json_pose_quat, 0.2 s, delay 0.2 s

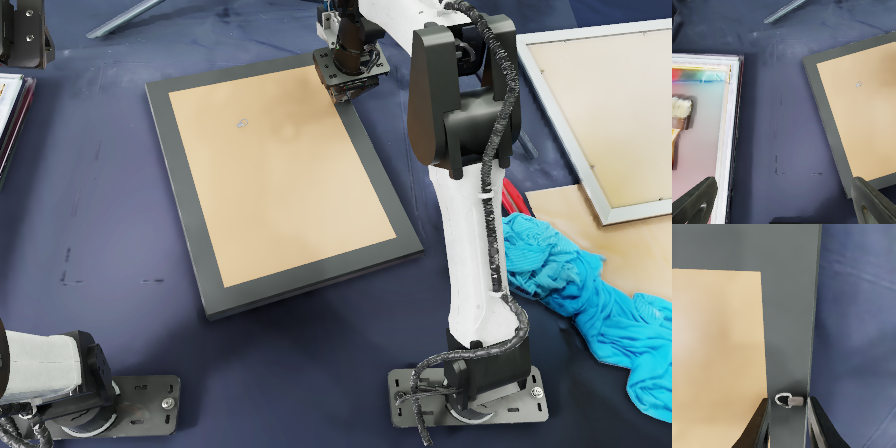R 478 -93 35, 12 5 -99, 33 -94 -1, 28. L 277 276 319, 49 0 -87, 1 -100 0, 94. Camera -122 1 721, 46 -9 -88, -4 -100 8
{"right": {"position": [0.478, -0.093, 0.035], "rotation": [0.013, -0.984, -0.167, -0.063], "gripper": 0.028}, "left": {"position": [0.277, 0.276, 0.319], "rotation": [0.001, -0.968, -0.003, -0.252], "gripper": 0.094}}

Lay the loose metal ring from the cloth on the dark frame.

{"right": {"position": [0.478, -0.093, 0.051], "rotation": [0.013, -0.984, -0.166, -0.060], "gripper": 0.026}}
